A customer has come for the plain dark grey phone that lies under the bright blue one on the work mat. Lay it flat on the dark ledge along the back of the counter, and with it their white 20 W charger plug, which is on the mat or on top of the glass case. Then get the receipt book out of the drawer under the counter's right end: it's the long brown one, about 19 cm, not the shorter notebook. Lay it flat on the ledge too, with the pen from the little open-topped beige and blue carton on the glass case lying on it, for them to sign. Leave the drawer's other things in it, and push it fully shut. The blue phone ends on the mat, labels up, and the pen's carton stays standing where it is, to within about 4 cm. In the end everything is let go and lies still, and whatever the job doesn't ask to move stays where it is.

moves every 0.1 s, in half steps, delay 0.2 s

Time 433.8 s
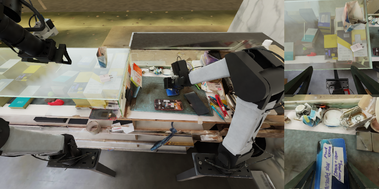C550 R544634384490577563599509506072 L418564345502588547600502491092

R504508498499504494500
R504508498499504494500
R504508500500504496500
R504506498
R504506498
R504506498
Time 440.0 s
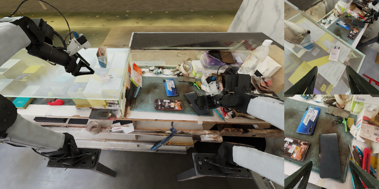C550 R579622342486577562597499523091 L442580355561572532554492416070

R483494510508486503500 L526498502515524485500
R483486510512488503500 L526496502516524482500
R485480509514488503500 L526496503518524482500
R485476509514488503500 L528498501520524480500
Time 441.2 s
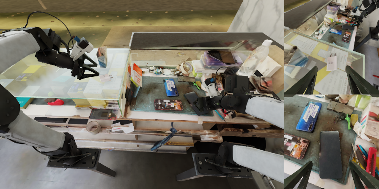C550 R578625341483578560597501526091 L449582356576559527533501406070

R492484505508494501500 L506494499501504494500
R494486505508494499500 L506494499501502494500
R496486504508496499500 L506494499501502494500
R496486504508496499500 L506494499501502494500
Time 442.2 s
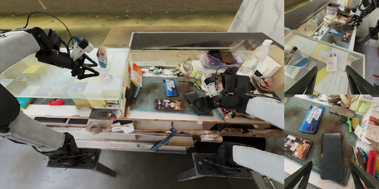C550 R577624342481577561596501529091 L449581356577558527533501405070

R496486504508498499500
R496486504506498501500
R496486504506498501500
R496486504506498499500
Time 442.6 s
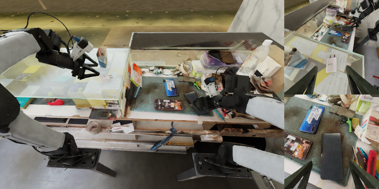C550 R577624342481577561596501529091 L450581356578556527532500405070

R497500506514498503500 L510516501
R495512511520498504500 L520532504500502500500
R492528505519498506500 L524542500
R492534499513498507500 L528538495
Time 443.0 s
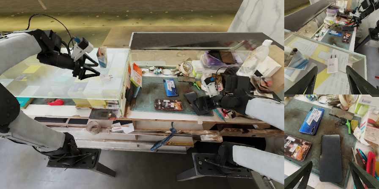C550 R577623343481575563596500529091 L450582357578556528532502405070

R492526497505500508500 L518524494494500501500
R492522497501500506500 L512520495494500503500
R494518503503500506500 L508518501
R494520503 L506524499
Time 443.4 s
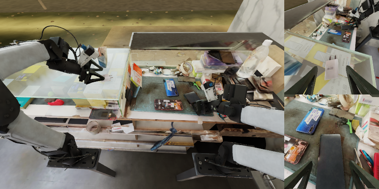C550 R577629343480569570596498529091 L453589357579555526530502405070

R492514499 L504518500
R494510501 L504518500494498503500
R494508505 L504520502
R494514503 L504524502494498503500
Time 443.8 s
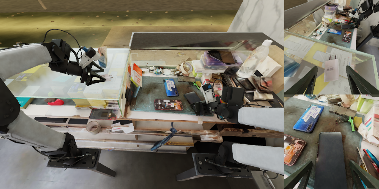C550 R577632344480569570596499529091 L454591357579555526530503405070

R494514501 L504526502494498503500
R494512501 L504524502494498503500
R494506501 L504518500492498503500
R494506499 L504510498492498503500
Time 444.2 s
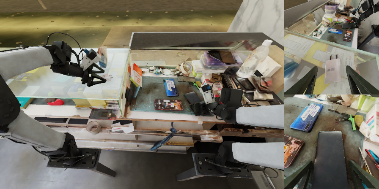C550 R577634344480568570596499529091 L454594358579555527530504405070

R496506496 L504508500494498503500
R495504494 L504508500494498503500
R495504494 L504508498494498503500
R495504494 L504508498
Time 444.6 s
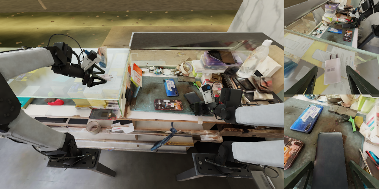C550 R577634345479567571596499529091 L454594358579555527530503405070

R495504494 L504506500
R495504494 L504506500
R495504494 L504506500
R498504496 L502506500
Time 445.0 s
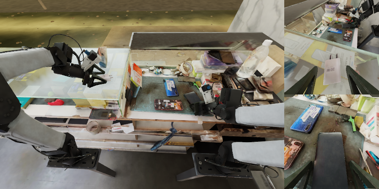C550 R577634345479568571596500529091 L454595358579555527530502405070

R500504496 L502506500
R500504496 L502506500
R500504496 L502506500
R500504496 L504506500
R498504496 L502504500
R498504496 L500504500
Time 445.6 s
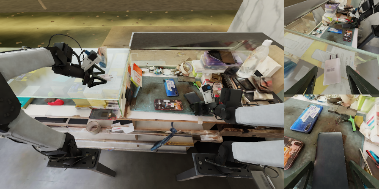C550 R577634345479568571596500528091 L454595358579555526530502405070

R498504496
R500504496
R500504496500500500460 L500502500498500502460
R500504496500500500460 L500502500498500502460
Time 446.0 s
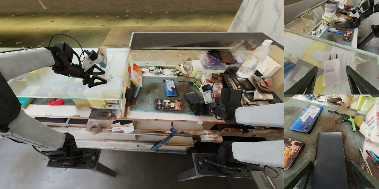C550 R577635345479568571596500528091 L454595358579555526531501405070

R500504498500500498460 L500502500498500502460
R502504498498500498460 L500500500498500502463
R504504498498502498460 L500500500498500502464
R504504498 L500500500498500502464
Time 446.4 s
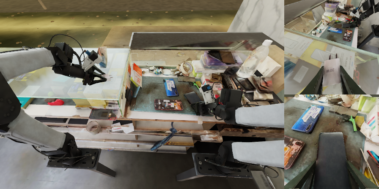C550 R577634345478567571596501529072 L454595358579556526531501405037

R502504498
R502504498
R504504498
R504504498
R504504498
R504504498
R504504498
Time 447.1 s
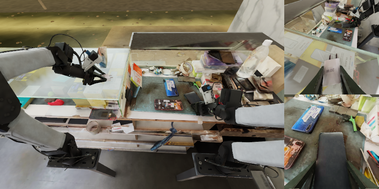C550 R577634345478567571596501529072 L454595358579556526531501405037

R504504498
R502504498
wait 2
R502504498
R502504498
R503474512508500497490 L500470502
R505444528516500496490 L502440502
R501416536518500498490 L511432511501494506490
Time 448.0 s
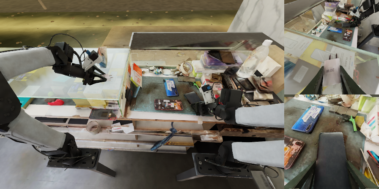C550 R577634345478567571596501529072 L454595358578557526531501405037

R497390549520500498490 L520440518501488512490
R494366563526498500490 L523456514493484515490
R494378563530498499490 L513466509493484511490
R492378563530498501490 L511474513497480510490
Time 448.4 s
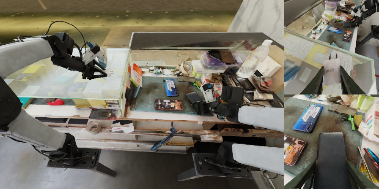C550 R577630344480570569596501527072 L457589359574562524532498405037

R488380559524498502490 L513482515497476512490
R486364568524498502490 L520482518497472514490
R490374563528498501490 L512478517501476510490
R488378567528500503490 L510472521505472508490
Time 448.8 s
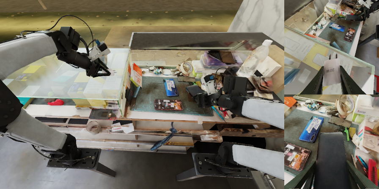C550 R576620349480568571596500527072 L460589360567570525539496408037

R484384568522500504490 L514470523507470507490
R479374578522502504490 L520468522507466507490
R484392566522502504490 L512466517508472503490
R484396564520502504490 L510460521510468501490
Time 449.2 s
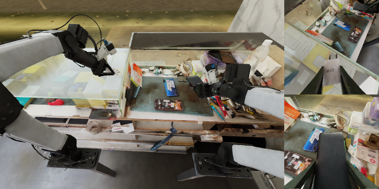C550 R575611355481565573597499526072 L463590362559575529548496412037

R482398568518502504490 L512456525514466499490
R478384581520502504490 L521452526514464499490
R482394566520502504490 L510456519512470497490
R482398566520502504490 L510450525514470495490
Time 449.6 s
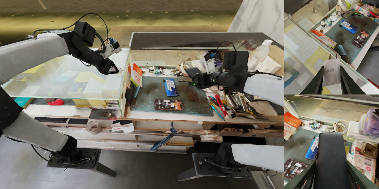C550 R573602363482564575597499524072 L467590365551578537559499419037

R481400570518502504490 L515442535517468490490
R476390583521502506490 L524436538519466488490
R480400566521502506490 L515446531515470491490
R482402568522502504490 L516448537515470489490
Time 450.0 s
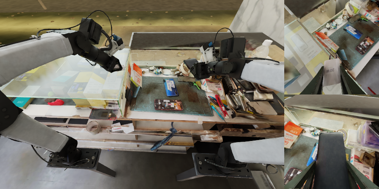C550 R570593374482562577597500523072 L471587369545576547570502429037

R481404574520502504490 L521446548517470486490
R476396587520502504490 L530442557519468484490
R480406566520500504490 L520456544513474487490
R480408568522500504490 L519458552513476487490
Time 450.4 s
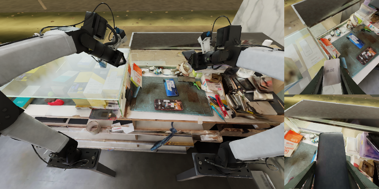C550 R568586384483560578598500521072 L476581374541571557579504439037

R479410576520500504490 L522452564515478487490
R474406589520500504490 L530444578519478484490
R478414566520500504490 L519454556515484487490
R480416568520500504490 L516460561513488489490
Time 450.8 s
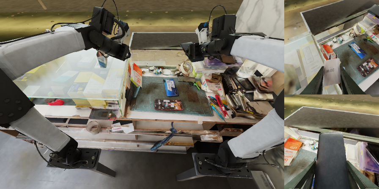C550 R566581394484558580598500520072 L482577382539566565585502447037

R479418576520500504490 L517460573515490491490
R477416591522500504490 L520460586517492490490
R478428564520500504490 L510470563513492493490
R478432560520500504490 L506472566513494493490
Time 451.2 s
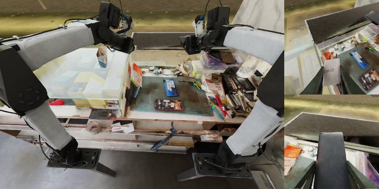C550 R564577406485556582598499518072 L486574393538561570587501451037

R476428569520500504490 L507466576515492491490
R476426583522500504490 L511466591519492490490
R480434560520500504490 L500474568513494493490
R479440554520500504490 L495482571513492493490
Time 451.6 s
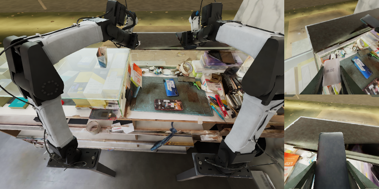C550 R562575416486554583598499517072 L492573403539557573588501452037

R476440561520500504490 L494478581515492491490
R473438571523500506490 L497478595519490490490
R477444550518500504490 L491484571513492493490
R478450548518500504490 L489492569513492493490
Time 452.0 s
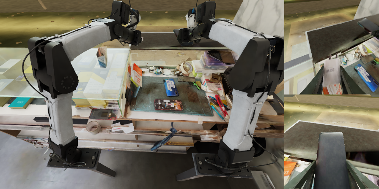C550 R561575424487552584599499516072 L495573412540553575588501453037

R477448552520500504490 L488488580517492492490
R472448563523500506490 L489490593519490490490
R476452542518500504490 L482494568513492493490
R476468544518500504490 L482510562512492495490
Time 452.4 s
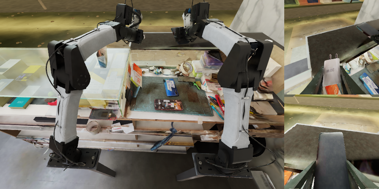C550 R558576434487549586599499515072 L498575425540546579589501455037

R475476553520500504490 L486510564513494493490
R478468544520500504490 L485500554512494495490
R481482534515498505490 L482518544506494497490
R485480528515498505490 L482518538504494498490
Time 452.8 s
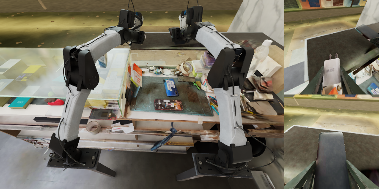C550 R556581442488548587599499514072 L499580434539542582590501456037

R487472527516498504490 L483516536506494497490
R486472523516498504490 L481514530504494498490
R488468519516498504490 L478510526504494498490
R487468515514498503490 L478500524506494497490
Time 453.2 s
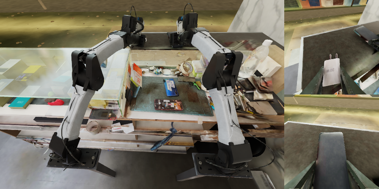C550 R555588446488549586599499514072 L501587438539544581590501456037

R487472513512498503490 L476492522506494497490
R489478513510498503490 L476490522506496497490
R489484511508498501490 L476492520506496497490
R489490511508496501490 L476496518504496498490
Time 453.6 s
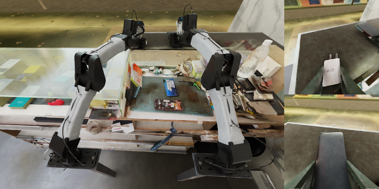C550 R555588447488547587599500514072 L501591439538545581590501456037

R489496511506496501490 L476502518504496498490
R489500511 L476504518
R489500509 L476504518
R489500509 L473508515
